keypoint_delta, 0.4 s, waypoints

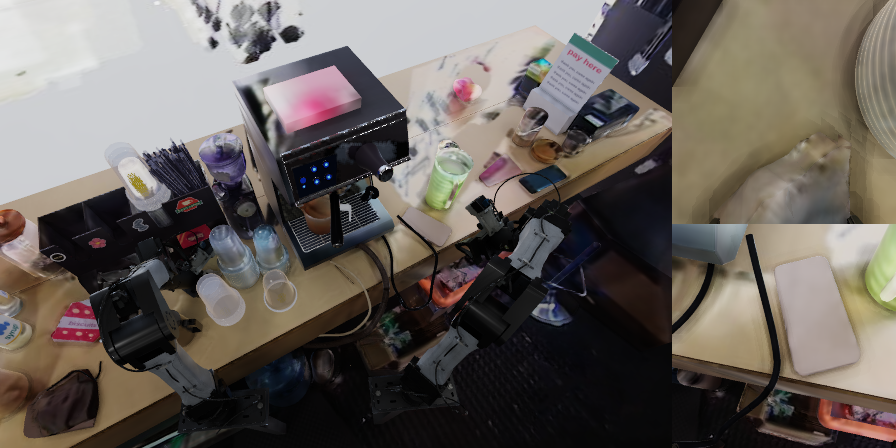R 342 793 469, -46 73 52, 76 1 65, 92. L -391 945 421, 25 88 39, 84 0 -54, 52. Camera 959, -1 84 54, 100 1 0

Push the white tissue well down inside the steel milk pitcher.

R500500500496500497503500503 L494465504497500499505501495
